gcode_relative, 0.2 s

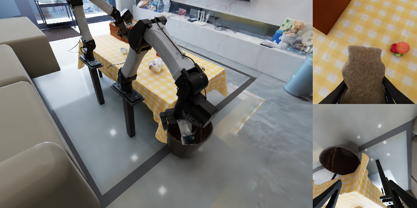R -4 -597 62, 7 13 -99, -87 49 0, 94. L 352 258 92, 50 27 -82, 43 -90 -4, 63. Camera -350 -814 553, 52 51 -68, 74 -68 5

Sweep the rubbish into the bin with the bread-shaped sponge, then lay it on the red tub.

T1 G91 G1 X0.0 Y0.0 Z0.0 A0.0 B0.0 C0.0 S94.6
T2 G91 G1 X-2.5 Y-15.3 Z2.6 A-0.4 B-0.2 C-8.0 S47.7
